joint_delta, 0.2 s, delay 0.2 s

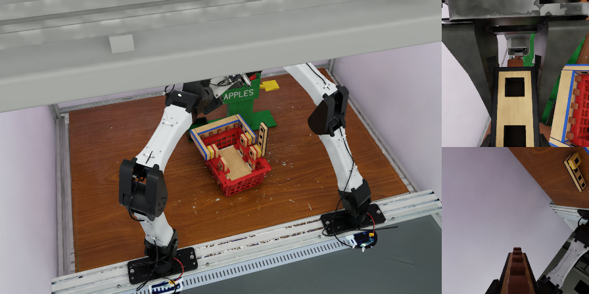R joints 28 128 147 -74 -59 87, 372 39 330, -11 90 -43, -69 -38 -61, 31. L joints -36 81 87 -36 -4 45, 348 65 340, 73 -46 -51, -67 -38 -64, 31. Camera -598 311 1164, 65 -19 -74, -27 -96 1

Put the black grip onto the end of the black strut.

R500500500500497500519 L498503506490500497469
